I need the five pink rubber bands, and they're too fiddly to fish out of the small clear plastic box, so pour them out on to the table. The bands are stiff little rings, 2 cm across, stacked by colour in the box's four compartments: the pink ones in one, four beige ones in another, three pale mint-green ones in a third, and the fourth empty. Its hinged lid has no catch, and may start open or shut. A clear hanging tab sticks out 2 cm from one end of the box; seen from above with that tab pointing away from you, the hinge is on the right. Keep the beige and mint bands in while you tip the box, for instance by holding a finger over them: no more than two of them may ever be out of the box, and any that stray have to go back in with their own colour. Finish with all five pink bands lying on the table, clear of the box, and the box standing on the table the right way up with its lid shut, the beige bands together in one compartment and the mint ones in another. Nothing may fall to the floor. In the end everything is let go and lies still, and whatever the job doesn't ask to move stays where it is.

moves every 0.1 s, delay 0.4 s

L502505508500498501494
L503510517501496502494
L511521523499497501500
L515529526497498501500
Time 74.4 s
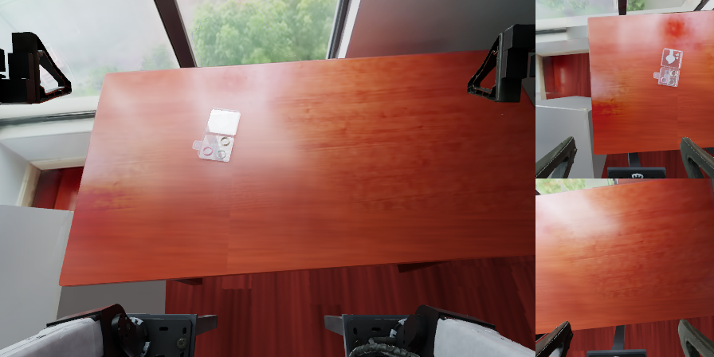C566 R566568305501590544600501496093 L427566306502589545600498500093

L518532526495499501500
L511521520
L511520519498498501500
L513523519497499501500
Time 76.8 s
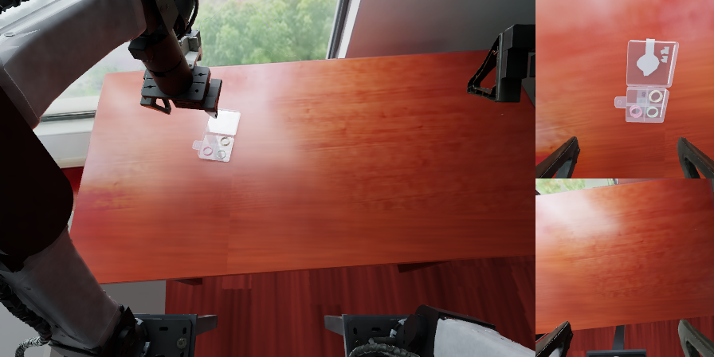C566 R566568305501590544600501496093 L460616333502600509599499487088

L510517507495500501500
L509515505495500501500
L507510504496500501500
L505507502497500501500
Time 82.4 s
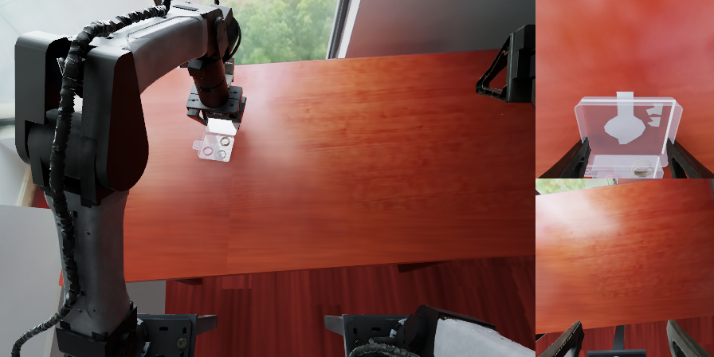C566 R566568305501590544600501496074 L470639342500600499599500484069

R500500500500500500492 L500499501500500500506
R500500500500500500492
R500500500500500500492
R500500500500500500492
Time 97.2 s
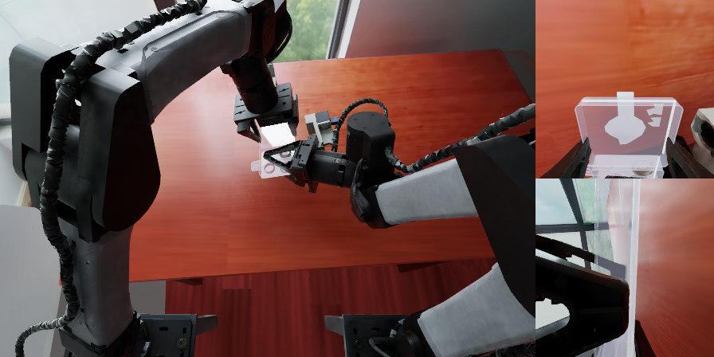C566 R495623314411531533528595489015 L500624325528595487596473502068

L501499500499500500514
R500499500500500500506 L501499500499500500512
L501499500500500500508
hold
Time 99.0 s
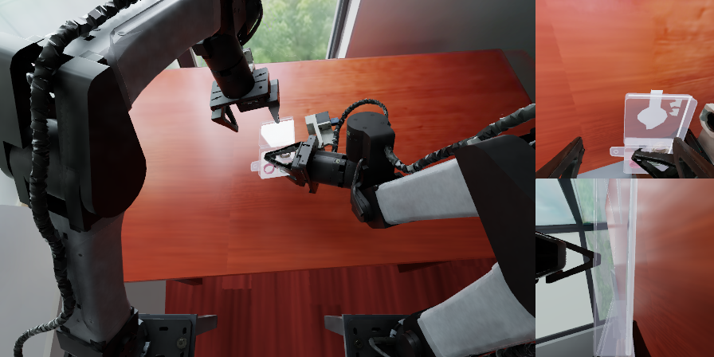C566 R495624314411531533529595488011 L489620329527595486596473505080

L453490494502504500500
L453491493502504500500
L452490492502504501500
L458490493502504501500
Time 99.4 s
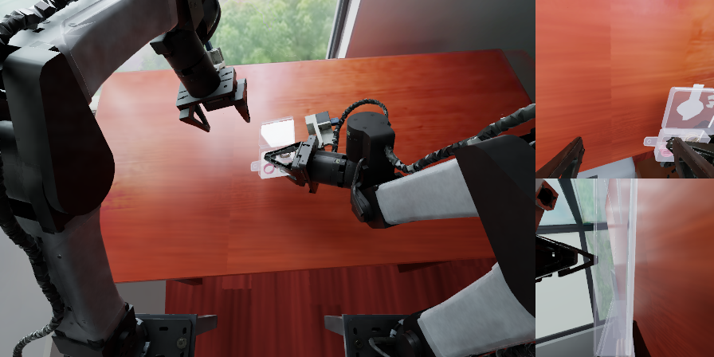C566 R495623314411531533529595488011 L475619329528595486596472506080

R500500500520493493500 L467490492502505501500
R500500500539487486500 L475490492502505501500
R500500500555482479500 L485490492502505501500
R500500500564479476500 L490491493502503501500
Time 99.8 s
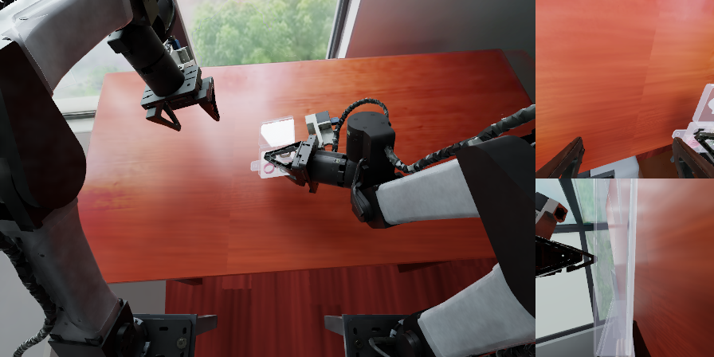C566 R495623314411531533529595488011 L461619329529595486596471507080

R500500500568478475500 L494491493502503501500
R500500500569477474500 L495491494502502501500
R500500500570477474500 L495491494
R500500500571477474500 L495491494
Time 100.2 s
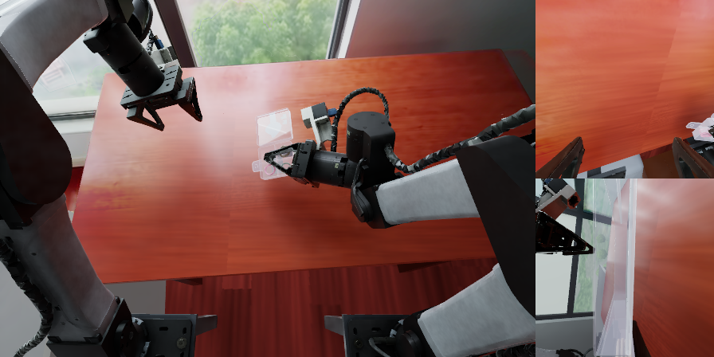C566 R495623313411531533538591516011 L454619329529594485596471505080

R500500500571477474500 L495492494
R500500500571477473500 L496495496
R503500509558481478500 L498499498
R507500518545485483500 L499502499
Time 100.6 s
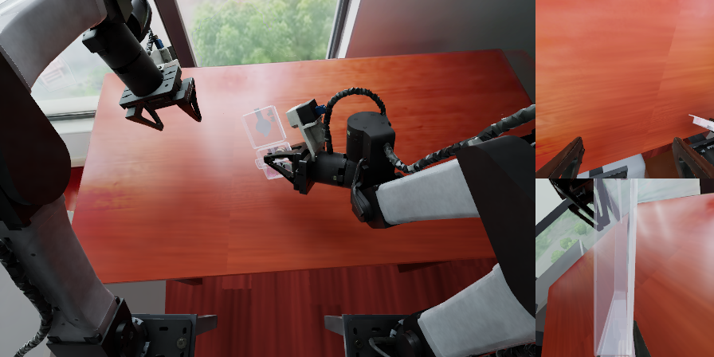C566 R495624313411531534545542579011 L454618329529595486596471503080

R511501532532489488500 L500502500
R514505538523491490500 L500502500
R511512527513492493500
R511515524509492493500
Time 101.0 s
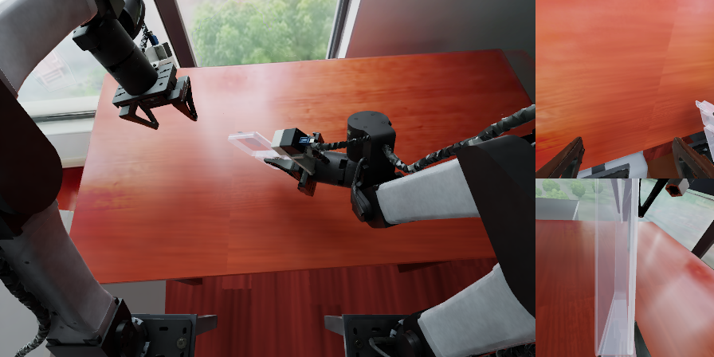C566 R495624313411530534530482594011 L453616328528595487596472502080

R511515525508492494500
R510514524507493495500
R511514525507494495500
R510516521505493495500
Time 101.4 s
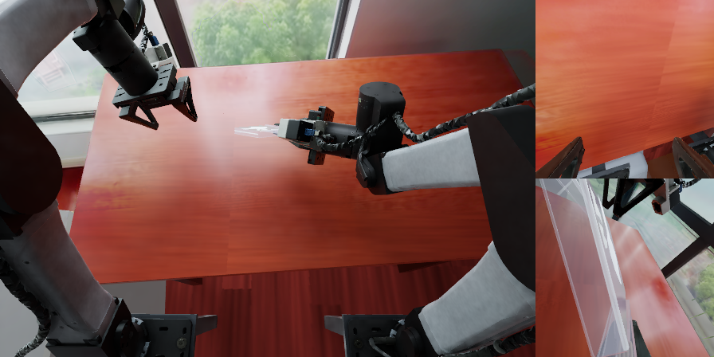C566 R500620328412528538519447583011 L453616327528595487596472502080

R509515521504494495500
R507515513501495497500
R505516508501495497500
R504517507501495497500
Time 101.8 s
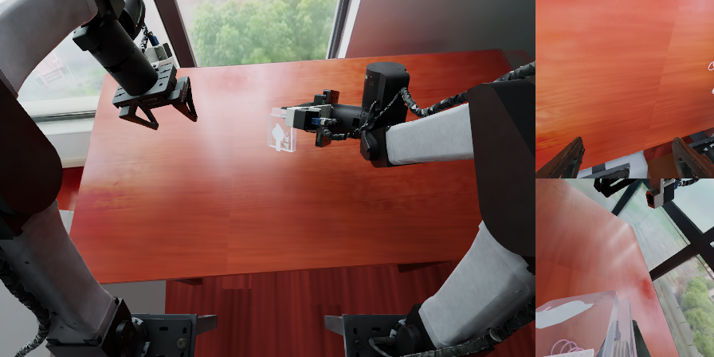C566 R503620337411527538512436576011 L453616327528595487596472502080

R505516508501495497500
R505515508501496498500
R504515505500496498500
R503516503498496499500
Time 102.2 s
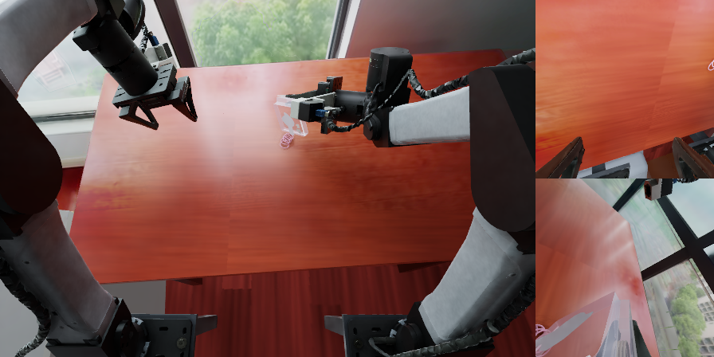C566 R506620344411528537505427568011 L453616327528595487596472502080

R503516503501496498500
R503515504505495497500
R503515504506495496500
R502515502503495497500
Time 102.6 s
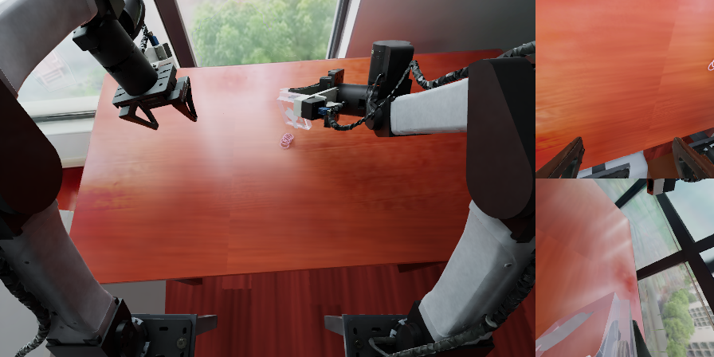C566 R507620348411528537501422563011 L453616327528595487596472502080

R501514499499497499500
R501515497496498500500
R501515496494498501500
R501515496493499501500
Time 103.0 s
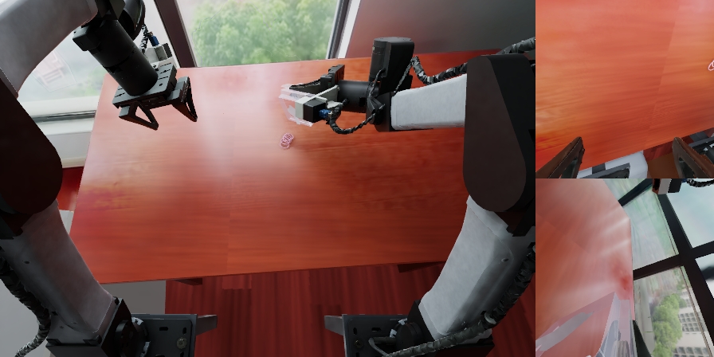C566 R508621350411528536495416554011 L453616327528595487596472502080

R500515497493499502500
R500513497494499502500
R500508498495499501500
R500501500497500501500
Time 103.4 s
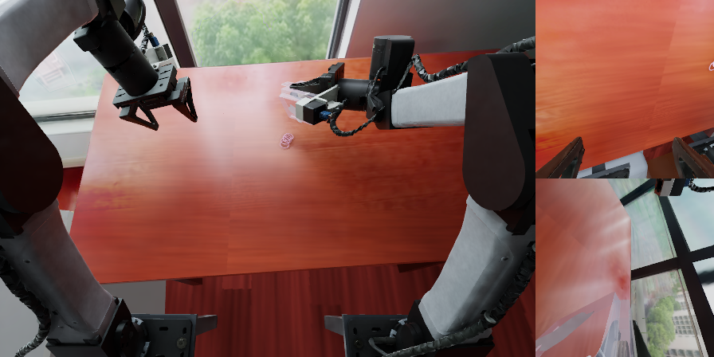C566 R508620351411528536493414551011 L453616327528595486596472502080

R500498501
hold
hold
hold
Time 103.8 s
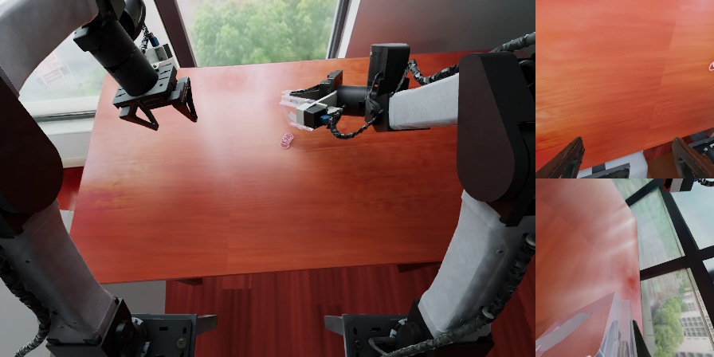C566 R508625350411530533493417555011 L453616327528595486596472502080

R500499500481506507500
R500499500462512514500
R500499500447517520500
R500499500438520524500
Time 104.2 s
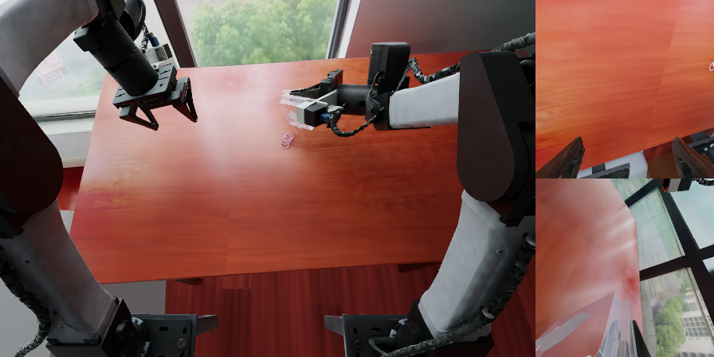C566 R508624350410530533494418556011 L453616327528595486596472502080

R500499500434522525500
R500499500432522526500
R500499500432522526500
R500499500432522526500
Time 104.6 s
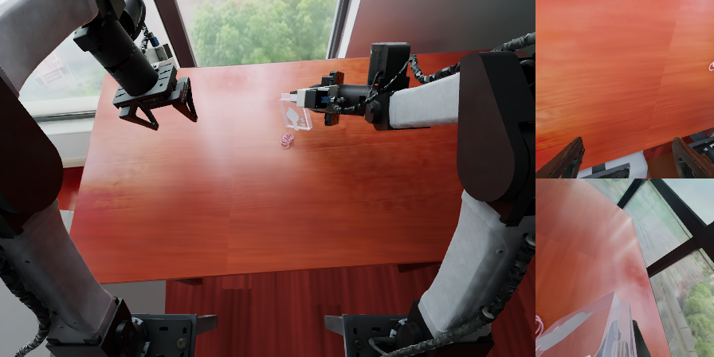C566 R508624350411530533506435576011 L453616327528595486596472502080

R500499500432522526500
R500499501432523526500
R500499501432523526500
R500499501432523526500
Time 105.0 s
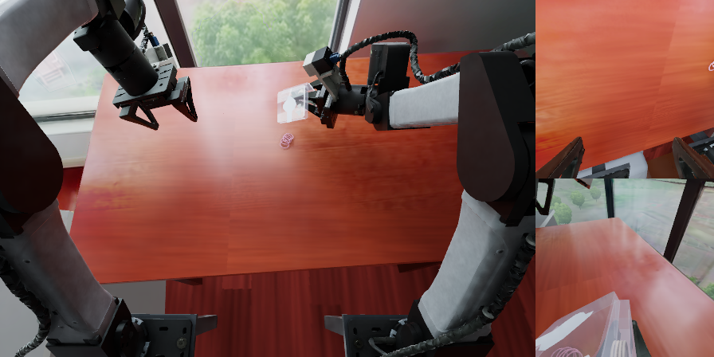C566 R508624349411530533534498594011 L453616327528595487596472502080

R500499501432522526500
R500499500433522525500
R498495500452516517500
R497491501472509510500
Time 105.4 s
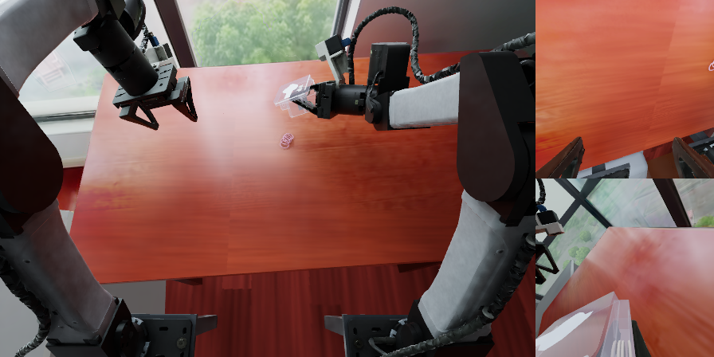C566 R508624350410531532544570556011 L453616327528595487596472502080

R485489501489501501500
R475485502500495495500
R463487501506490490500
R455494498509488486500
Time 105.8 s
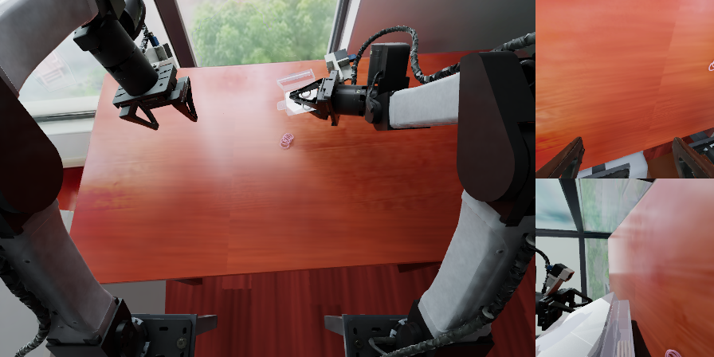C566 R508624349410531531532595497011 L453616327528595487596472502080

R468500498508491487500
R471509498508491486500
R470516498508491485500
R477517500507493487500
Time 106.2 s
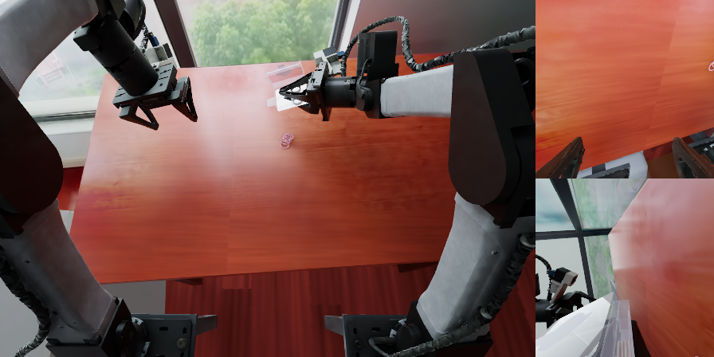C566 R501621350409534525533594492011 L453616327528595487596472502080

R471518497508491486500
R467518497509489485500
R474515500509491487500
R473515499509490487500
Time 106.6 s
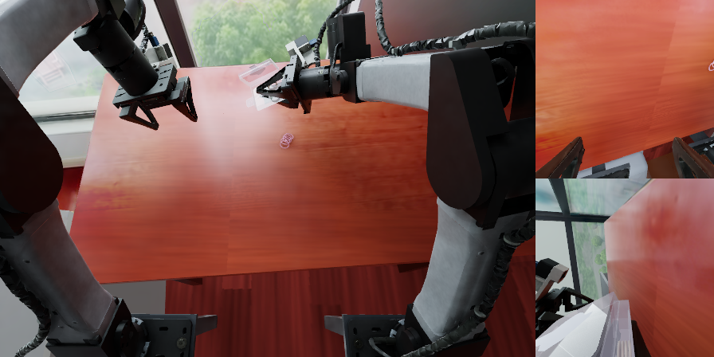C566 R491620349410541518541591500011 L453616327528595487596472502080

R475516497508491486500
R476516500508491487500
R477516498507491488500
R482516497506492489500
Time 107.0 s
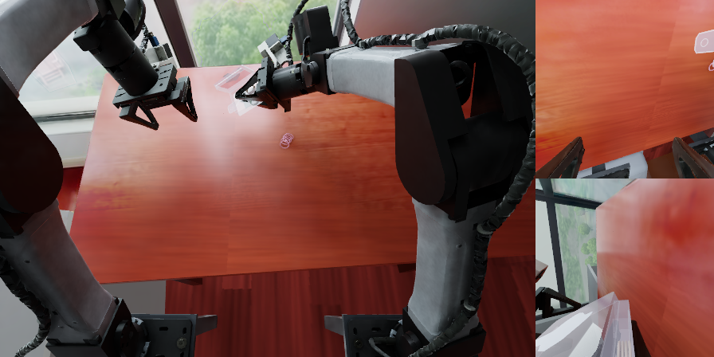C566 R480623349413549511550586510011 L453616327528595487596472502080

R487516498506494490500
R490515498506495491500
R493512499505496493500
R495512500505496494500
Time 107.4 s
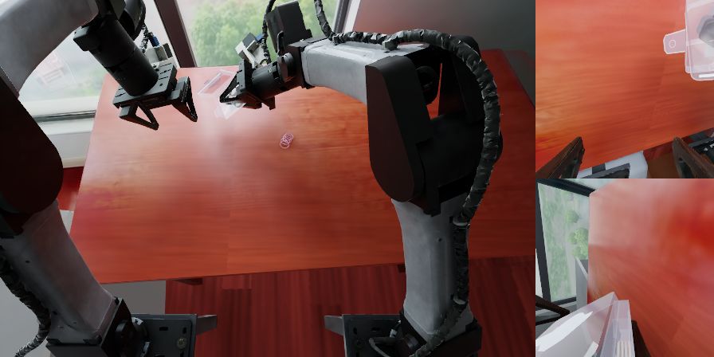C566 R471625348418556505556581519011 L453616327528595487596472502080

R496512501505497495500
R497514501505497496500
R496513500505498496500
R496511501505498497500
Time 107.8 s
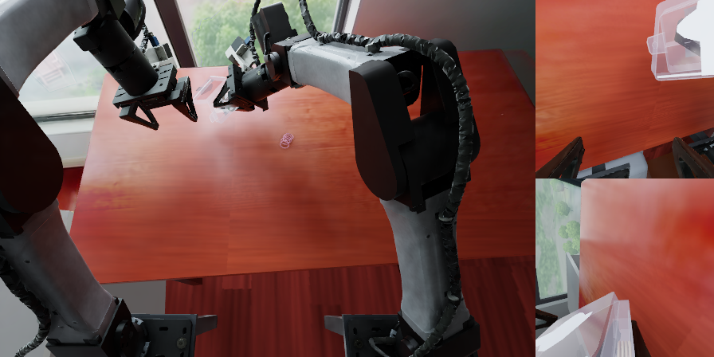C566 R468628347420561503560577522011 L453616327528595487596472502080

R496509501505498497500
R497508502505498498500
R497508502505498498500
R497507502506498498500
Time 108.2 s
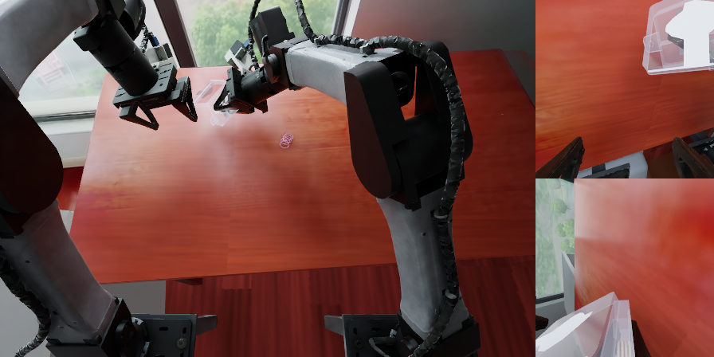C566 R468630347421562502561576522011 L453616327528595487596472502080

R497505502506498498500
R497505502506498498500
R497505501505498498500
R498505500503499498500
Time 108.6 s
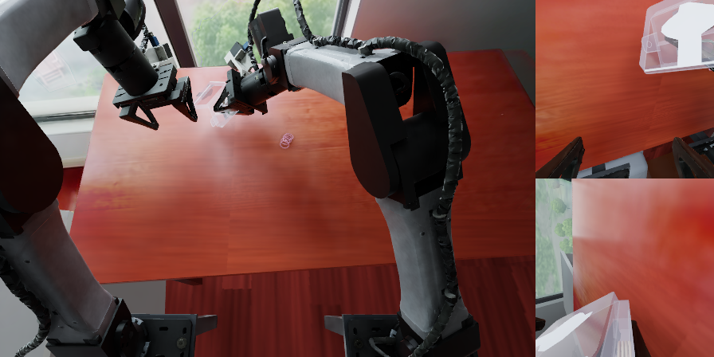C566 R468631347422562502561576522011 L453616327528595487596472502080

R500504500
R501503500
R501501500
hold
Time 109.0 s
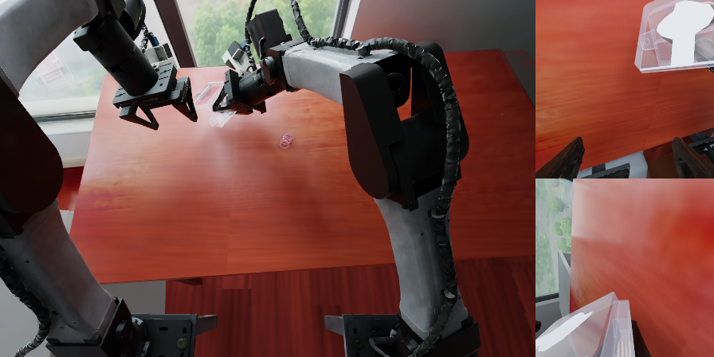C566 R467632347422563503561574526011 L453616327528595487596472502080

hold
hold
hold
hold
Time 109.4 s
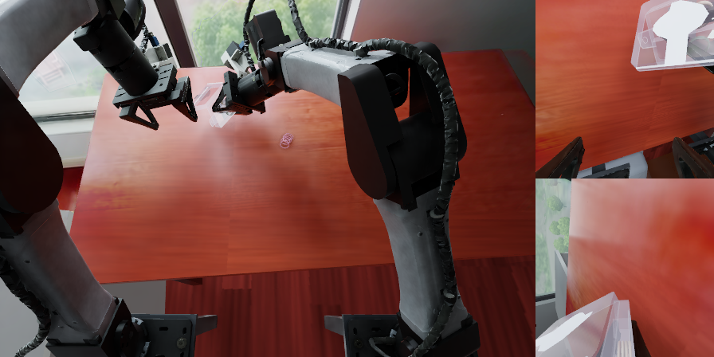C566 R467632348423564504562573528011 L453616327528595487596472502080

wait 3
R499498498499500500516
R497496497499500500516
R497496497499500500510
R497496497
R500498499
R504500501
R511503504
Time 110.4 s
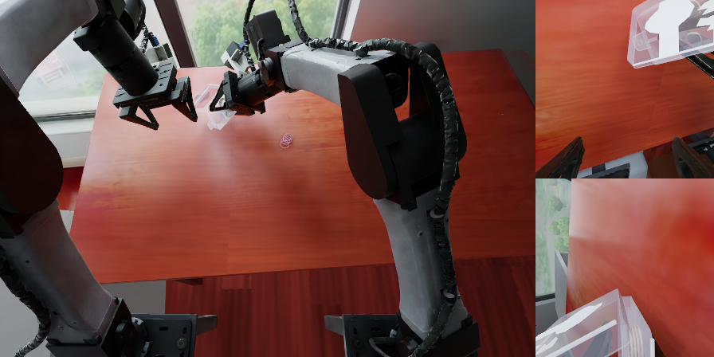C566 R467632348423564504562573528026 L453616327528595487596472502080

R517507507
R523508510
R528508512
R530503513
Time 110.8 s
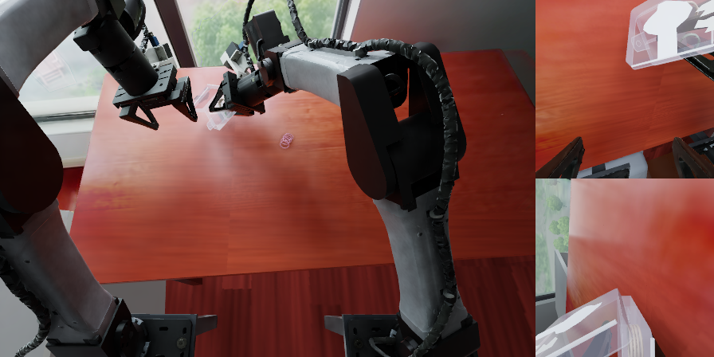C566 R467632347423564503562573528026 L453616327528595487596472502080

R528497513
R529496514
R530496514
R533493514501497501500
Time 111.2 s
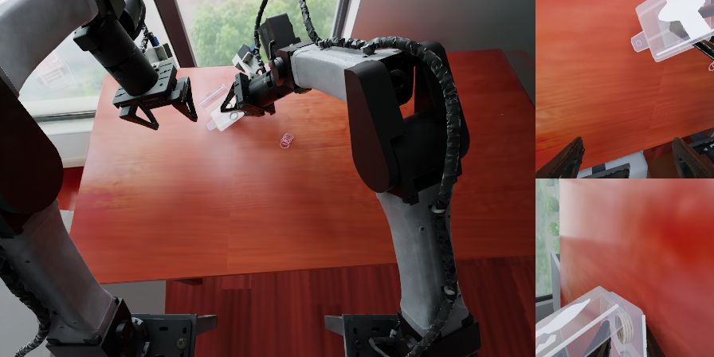C566 R473636350424565503563573525027 L453616327528595487596472502080

R535490514501497502500
R533477512500497502500
R530466510500497502500
R524452506499497502500
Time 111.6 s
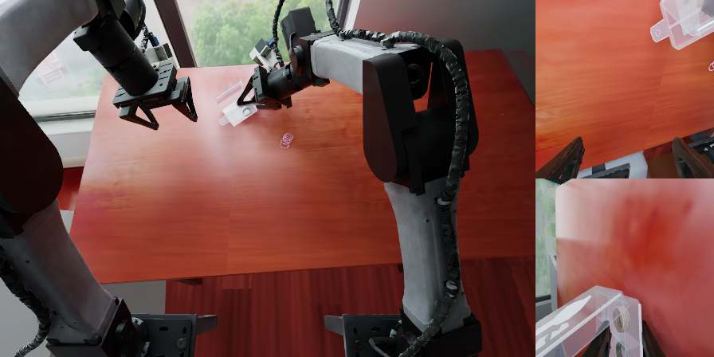C566 R483636355424565504564573525027 L453616327528595487596472502080

R520444502499496502500
R515451497497497502500
R513464493495497502500
R508484488493497501500
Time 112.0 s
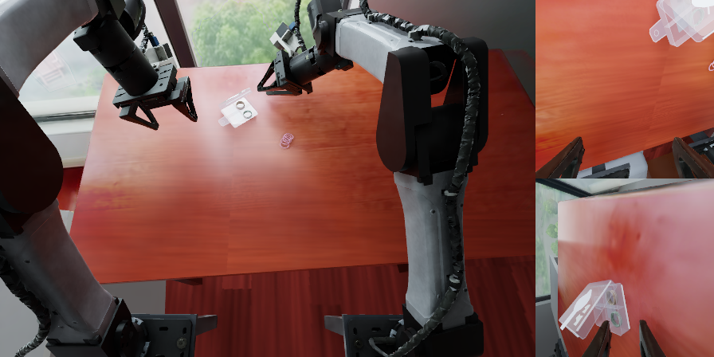C566 R494630362424565506564572527027 L453616327528595487596472502080

R505496488493498501500
R503501489494498502500
R502499493497499502500
R501498495498499502500
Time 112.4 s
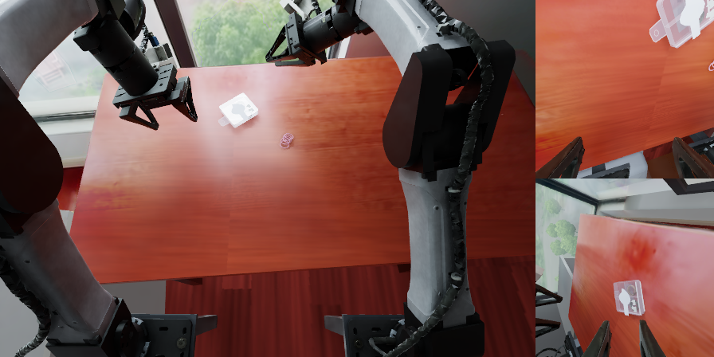C566 R498614365424564507563571530027 L453616327528595487596472502080

R501498496
R501495498
R501496499
R501496500
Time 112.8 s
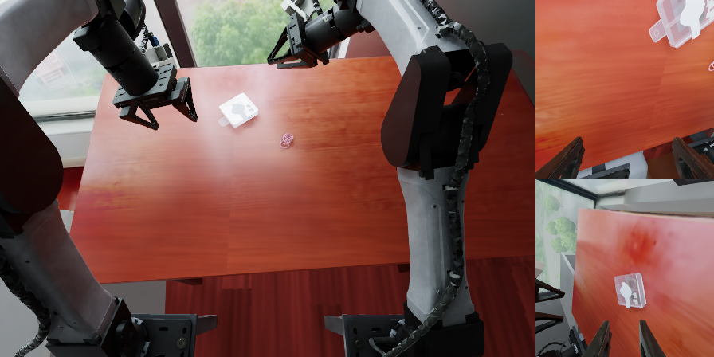C566 R499615363424565504563572527027 L453616327528595487596472502080

R500497501
R500497501
R500497501
R500497501
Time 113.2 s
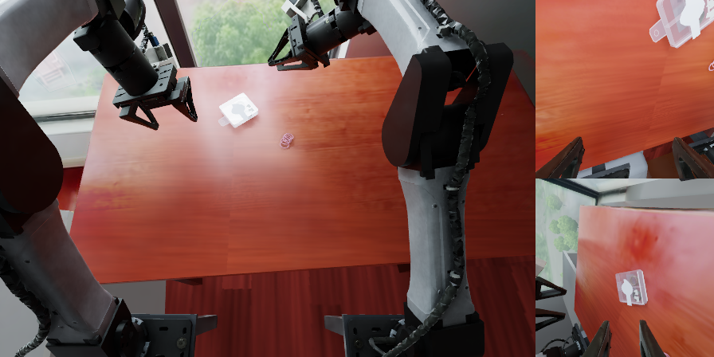C566 R499614362423564502562574527027 L453616327528595487596472502080

R500498501
R500498501
R500498501
R500498501
R500498501
R500498501
R500498501
R500498501
R500498501
R500498501
R500498501
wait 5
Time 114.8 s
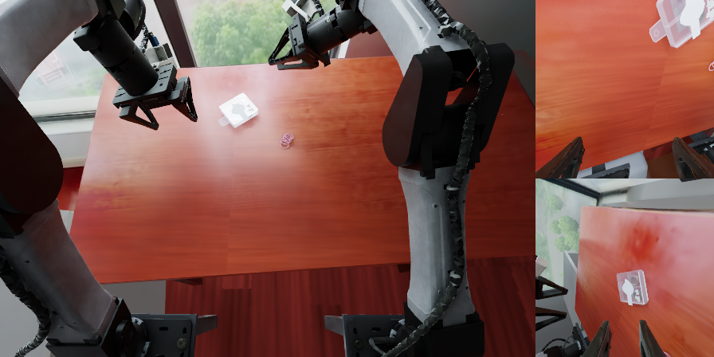C566 R499614362423564502562574527027 L453616327528595487596472502080

done
